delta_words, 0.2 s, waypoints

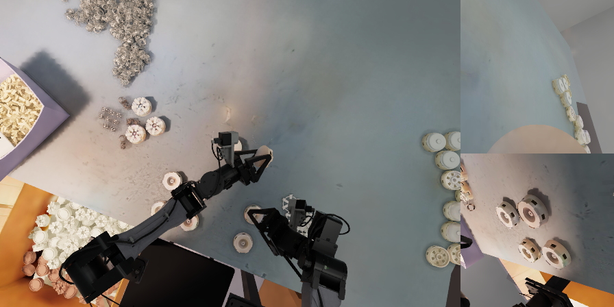R 78 735 -115, -66 68 33, 38 68 -63, 91. L 87 735 69, 84 18 51, 38 -87 -32, 63. Camera 897, 0 99 10, 100 0 0

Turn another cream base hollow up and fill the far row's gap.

R up 35 away 26 tipnear 15 cw 12 tipleft 19 open 1 L left 25 up 65 near 46 tipnear 7 cw 5 tipright 23 close 11
